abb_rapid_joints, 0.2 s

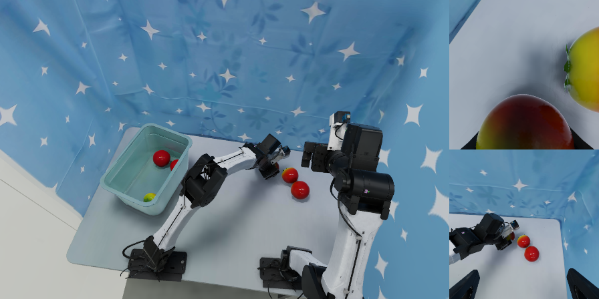R joints -6 66 112 -85 -2 -3, 231 -249 418, 76 -4 -64, -4 -100 1, 94. L joints -44 135 107 -31 8 16, 398 -182 26, 27 -44 -86, -88 -47 -3, 61. Camera -170 13 971, 57 1 -82, 6 -100 3
T_ROB_R: MoveAbsJ [-5.7,66.5,111.8,-85.4,-1.9,-2.9], vmax, fine, tool0;
T_ROB_R: g_MoveTo 94.0;
T_ROB_L: MoveAbsJ [-43.8,135.4,106.5,-31.2,7.7,16.2], vmax, fine, tool0;
T_ROB_L: g_MoveTo 61.5;

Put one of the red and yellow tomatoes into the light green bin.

T_ROB_R: g_MoveTo 94.6;
T_ROB_L: MoveAbsJ [-42.8,130.2,103.0,-32.7,7.4,15.9], vmax, fine, tool0;
T_ROB_L: g_MoveTo 20.4;
